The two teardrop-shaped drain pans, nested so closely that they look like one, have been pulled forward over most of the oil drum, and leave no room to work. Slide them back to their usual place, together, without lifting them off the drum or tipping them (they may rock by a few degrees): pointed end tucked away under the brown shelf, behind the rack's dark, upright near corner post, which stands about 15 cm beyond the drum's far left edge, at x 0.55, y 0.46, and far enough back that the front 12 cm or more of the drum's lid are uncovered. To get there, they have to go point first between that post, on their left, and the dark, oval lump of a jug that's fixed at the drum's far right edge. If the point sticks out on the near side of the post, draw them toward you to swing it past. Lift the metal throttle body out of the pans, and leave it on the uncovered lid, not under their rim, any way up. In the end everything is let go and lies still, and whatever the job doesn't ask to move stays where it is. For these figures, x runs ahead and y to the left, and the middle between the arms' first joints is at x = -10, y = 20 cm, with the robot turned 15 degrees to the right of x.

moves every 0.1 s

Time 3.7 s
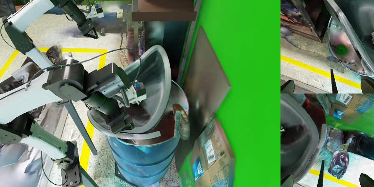C550 R491624325547587516537497407092 L442623454547586520536502407093

R490509506501506502500 L505508495499498501500
R480519513503513503500 L510516490497496501500
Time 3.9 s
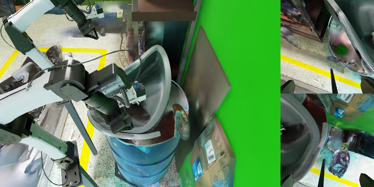C550 R489627327544588516537499407092 L443624454546587519535502407093

R481516511503514502500 L509515491497495501500
R479511509504519500500 L509517490496492501500
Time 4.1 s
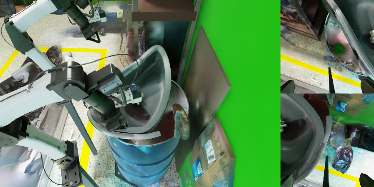C550 R485631329542590514532500405092 L445628451545588518536500407093

R478513510504522500500 L513519488497490500500
R481513509504520500500 L511519488497490501500
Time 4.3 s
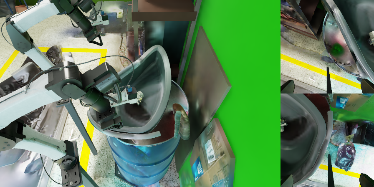C550 R482633332541590513527501404092 L447630450544588517538499407093

R481514508504523500500 L511520488496488501500
R480517510505525500500 L513522488496487501500
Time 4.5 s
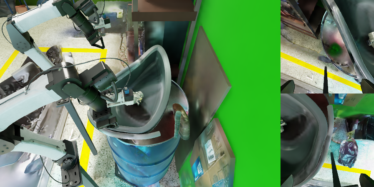C550 R477638334539591509517503401092 L450634446543589517542497409093

R482514508505522500500 L511521489496489501500
R482514508505524499500 L513524489495488502500
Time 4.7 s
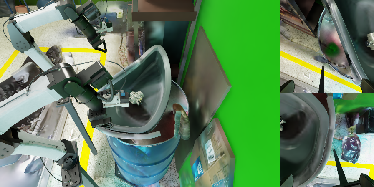C550 R474640336538592508510504401092 L451637444541589517545496411093

R480516510505526499500 L515526488495487502500
R483514508505523499500 L514524489496489502500
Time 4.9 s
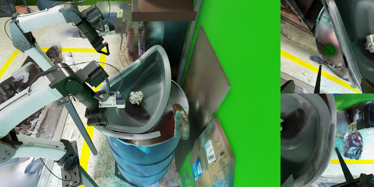C550 R470644339537593505502505400092 L454641442540590516548494413093

R483515507505525500500 L513526488496488503500
R480517509505526500500 L515526488496487502500
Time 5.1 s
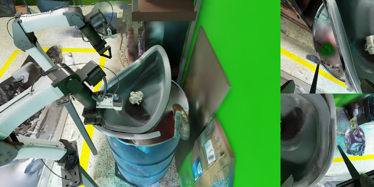C550 R467647341536593503492506400092 L456645440538591516552493415093

R482515508505523500500 L513523489496489502500
R481517507505524500500 L513526490496488502500
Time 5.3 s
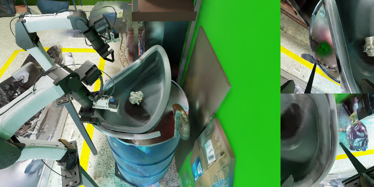C550 R462651344534594501481508402092 L459650437536592515557491418093

R480520509505525501500 L515528489496488502500
R483518508504522501500 L512525490496490502500
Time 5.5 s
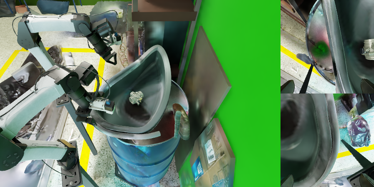C550 R458654346532595500472509404092 L462654434535593514560490421093

R485520509504523501500 L510525491496490503500
R486521509503522500500 L510522493497490501500
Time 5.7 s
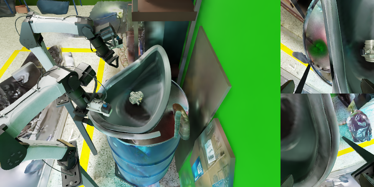C550 R454658347530595497464509407092 L464657433533593513563488424093

R487521510503521500500 L511521493497491501500
R493514507504517499500 L506517496498493502500
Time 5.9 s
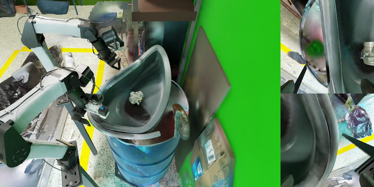C550 R452661348528596495456509411092 L465660432532594513566487426093

R497512506504515499500 L505514498499494502500
R498512505503512499500 L505512499499495501500
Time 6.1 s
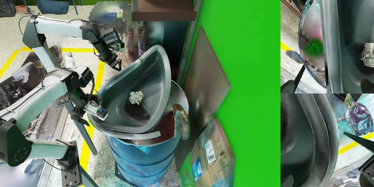C550 R451663349528596495450510414092 L466662431531594512568487428093

R497513505502510499500 L505513499500496501500
R497512504502509500500 L503512499500496501500
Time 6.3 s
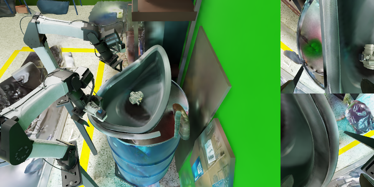C550 R450665350528596494446511417092 L467663431531594512569487429093

R498510503502508500500 L502511499500497501500
R498509504502507500500 L502510500500497501500
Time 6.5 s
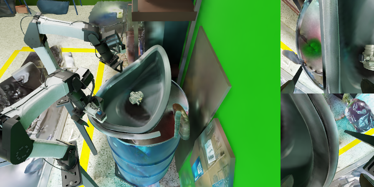C550 R450667350527596494443511419092 L467664431531594512570486430093

R498509504502506500500 L503510500500497502500
R497509504502505500500 L503510499500497502500
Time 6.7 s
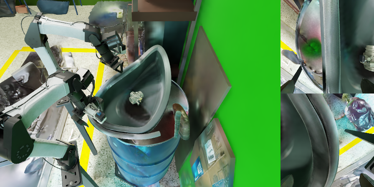C550 R450668350527596494441511420092 L467666431530595512570487430093

R498507503501504500500 L503508499
R498505503501503500500 L502505500
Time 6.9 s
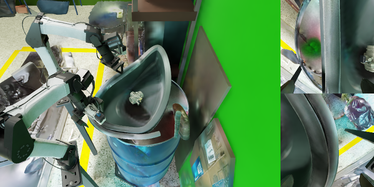C550 R449669350526596493439511422092 L468666430529595512571487431093

R500503503 L501503500
R500502502 L501504501
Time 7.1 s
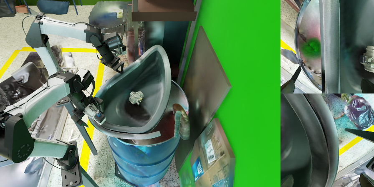C550 R449669351526596493438511422092 L468666430530595512571487431093

R500501502 L501504500
R500501502 L501504500
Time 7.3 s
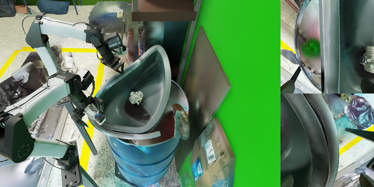C550 R449669351526596494438512422092 L468667430530595512571486431093

L500503501
L500502501
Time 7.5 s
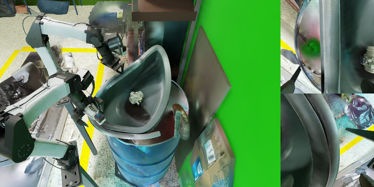C550 R449670351526596494438512422092 L468667430529595512572487431093

hold
hold
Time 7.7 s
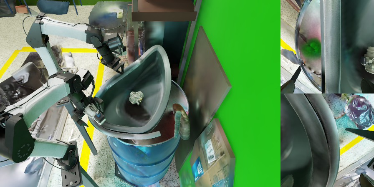C550 R449670351526596494438512423092 L468667431529595513572487432093

hold
R503511499 L503511501
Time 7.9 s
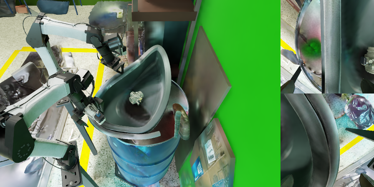C550 R449670351527596494438513423092 L468668431530595513572487432093

R506520499 L506520502
R507523496 L505525503
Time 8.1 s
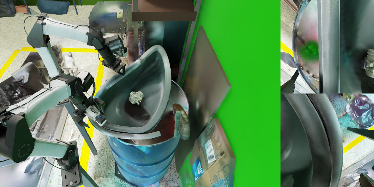C550 R450673352527596495438514423092 L470670431531594513572486432093

R506516495 L502519503
R505513495498499501494 L502513503499500501494
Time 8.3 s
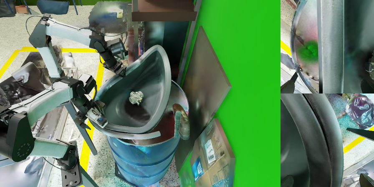C550 R451677351527596495438513423091 L470675431529595513572487432091

R505511497499499500494 L504510503500500500494
R505511497499499500493 L503511503500501500488
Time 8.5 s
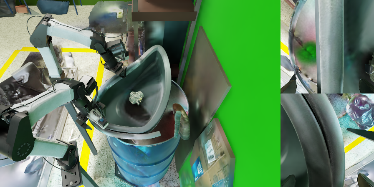C550 R451679351527596495438513423086 L471676431530595513572487432085

R504509497 L502511503499501500488
R505508497 L501509503499501501488
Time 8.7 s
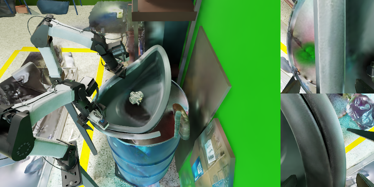C550 R452681351527596495438513423083 L472678431530595513572487432075

R505508497 L501508503499500501493
R504508497 L502508504
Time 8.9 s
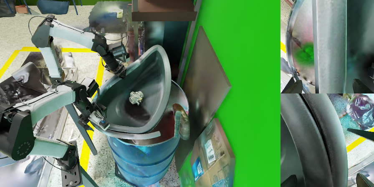C550 R452682351527596495438513423083 L472680431529595513572487432071

R504507497 L501507504
R503503497499499501494 L500504504499500500494
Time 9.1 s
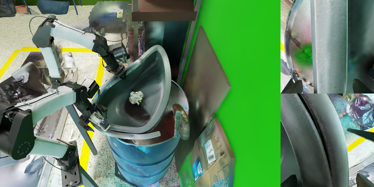C550 R452683351527596495438513423083 L473681431529595513572487432071

R502501497499499501494 L499502503499501500494
R502500498499499501488 L500500504500500500488
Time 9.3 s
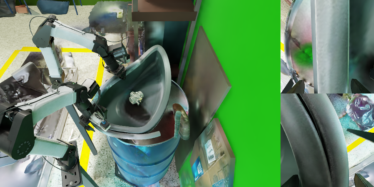C550 R452683351527596494438513423075 L472681431529595513572487432063

R501500498499499501488 L500499503500501500488
R501500498500500500488 L500499504499501500488
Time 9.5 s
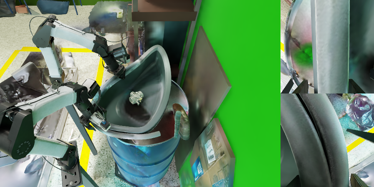C550 R453683351527596494438512423067 L472681431529595513572487432055

R501500499500500500488 L500499504499500500488
R500500499500500500488 L500499503499500500488
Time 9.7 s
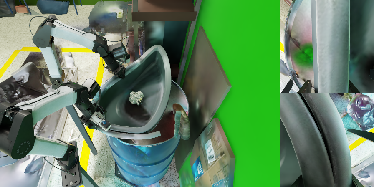C550 R453683351527596495438513423057 L473681431530595512572486432044

R499500498499500501488 L500499502500500500488
R500499498499500500488 L499499504501500500488
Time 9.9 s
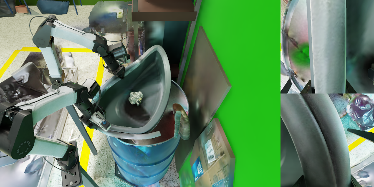C550 R453683351527596495438513423055 L473681430530595511571485431040

R500499499500500500488 L499499505502499501488
R500499499500500500494 L499499505502499501494
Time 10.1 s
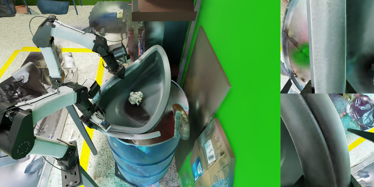C550 R453683351527596495438513423055 L473681430530595510571485431039

R500499499500500500494 L499499505502499500494
R500499499500500500494 L499499505502499500494
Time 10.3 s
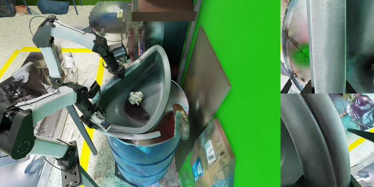C550 R453683351527596495438513423055 L473681430530595510571485431039

R500499499500500500504 L499499505502499501504
L499499505
L499499505
L499499505
L499499505
L499499505
L499499505
R504498514 L501498519
R507496528500499500500 L503496533
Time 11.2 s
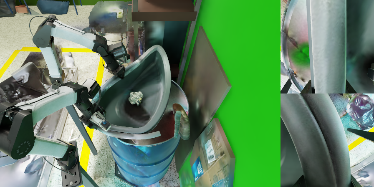C550 R453683352526597495438512423055 L473681431530595509571484431039

R507495543 L503496546503498500500
R508494550500498498500 L501496555505497500500
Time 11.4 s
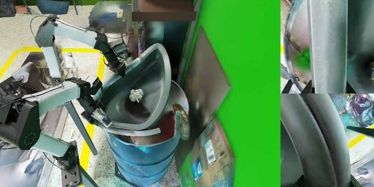C550 R453683358523597494437510423055 L474681437531595506570482431038

R507493545500497496500 L499497550506496501500
R508492546501497496500 L499496550507496502504
